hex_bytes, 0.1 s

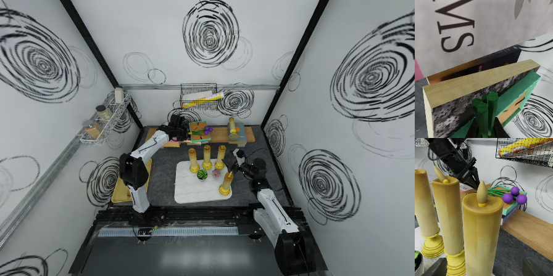R 121 640 385, -74 9 66, 66 -3 75, 74. L -146 677 591, 25 76 60, -12 -59 80, 12. Camera 885, 0 78 63, 100 0 0

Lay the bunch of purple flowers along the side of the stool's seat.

7CC9217996C37618BB2B57E383678B800800800FFF
